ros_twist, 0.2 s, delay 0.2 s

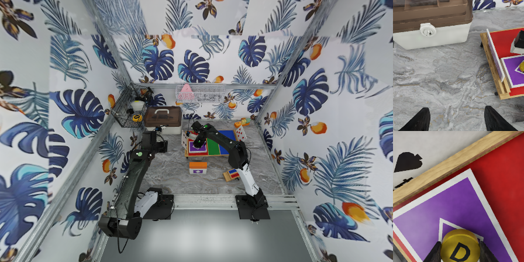R 377 52 104, 12 23 -97, 90 -45 1, 40. L 284 278 270, 73 -6 -69, -9 -100 -1, 60. Camera -122 62 899, 63 0 -78, 0 -100 1

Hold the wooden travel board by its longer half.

right_twist: {linear: {x: 0.000, y: 0.000, z: 0.002}, angular: {x: 0.00, y: 0.00, z: 0.00}}
right_gripper: {position: 0.060}
left_twist: {linear: {x: 0.000, y: 0.000, z: 0.000}, angular: {x: 0.00, y: 0.00, z: 0.00}}
left_gripper: {position: 0.060}
